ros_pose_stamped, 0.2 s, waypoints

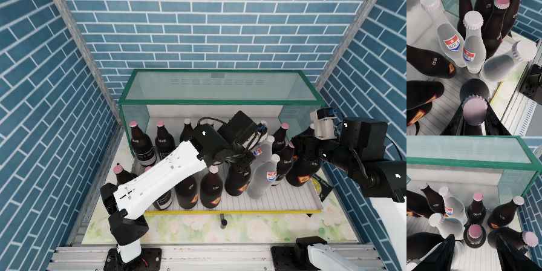R 289 -275 367, 82 9 -56, 11 -99 0, 59. L 257 -88 313, 35 -53 -77, -84 -55 0, 25. Camera -61 61 798, 65 -2 -76, -1 -100 1
right_pose: {position: {x: 0.2887, y: -0.2745, z: 0.3667}, orientation: {x: -0.881, y: -0.050, z: -0.469, w: 0.024}}
right_gripper: {position: 0.0588}
left_pose: {position: {x: 0.2567, y: -0.0877, z: 0.3133}, orientation: {x: 0.827, y: -0.448, z: 0.300, w: 0.160}}
left_gripper: {position: 0.0248}

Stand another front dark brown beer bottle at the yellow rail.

right_gripper: {position: 0.0594}
left_pose: {position: {x: 0.2444, y: -0.0913, z: 0.3364}, orientation: {x: 0.804, y: -0.449, z: 0.340, w: 0.191}}
left_gripper: {position: 0.0000}
